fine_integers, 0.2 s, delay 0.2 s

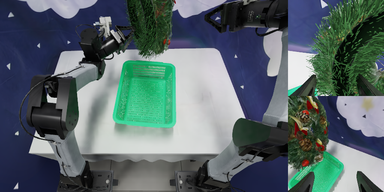R 429 -211 437, 69 54 -48, 54 -83 -16, 71. L 540 56 279, 63 -78 5, -34 -21 92, 67. Camera -7 2 727, 49 0 -87, 1 -100 0
42887,-21053,43720,-23234,-5758,-12931,7113,53988,5604,27947,15678,2159,8635,6729

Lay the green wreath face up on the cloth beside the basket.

40991,-14814,44269,-24354,-5655,-12804,7000,53990,5612,27941,15679,2161,8636,4514
